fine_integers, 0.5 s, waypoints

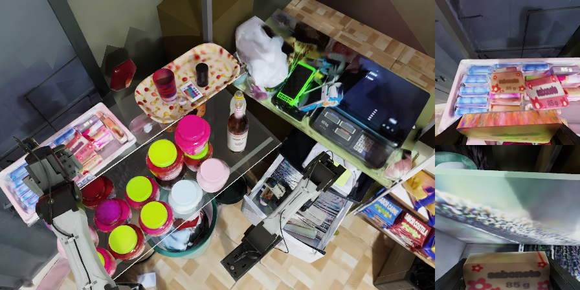R 151 -449 -129, 77 16 -61, 24 -97 6, 82. L 497 138 402, 80 5 -60, 6 -100 0, 84. Camera -69 16 1231, 35 -29 -89, -64 -77 0
15071,-44892,-12887,-27449,-3780,-13543,8179,49709,13789,40167,-27817,-837,-13883,8365

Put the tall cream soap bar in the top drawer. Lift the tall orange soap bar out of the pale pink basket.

15256,-42904,-16033,-26741,-3019,-13906,4110,49713,13792,40189,-27832,-837,-13868,4327
